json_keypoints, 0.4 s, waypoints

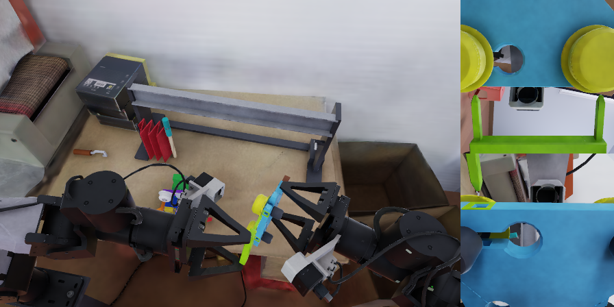R 168 -90 242, 35 94 1, 16 -7 98, 81. L 71 -28 274, -5 -100 -6, 18 -7 98, 79. Camera -49 -39 673, 57 10 -81, 17 -99 0
{"right": {"points": [126.5, -202.3, 241.2, 159.8, -86.3, 192.3, 176.1, -93.0, 291.4]}, "left": {"points": [76.3, 91.4, 281.5, 79.8, -31.5, 322.8, 61.7, -24.9, 225.9]}}

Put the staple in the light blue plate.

{"right": {"points": [125.8, -201.8, 240.4, 159.4, -86.3, 197.9, 173.7, -91.5, 282.8]}, "left": {"points": [78.6, 85.8, 276.6, 78.2, -36.5, 312.6, 62.9, -31.1, 228.2]}}
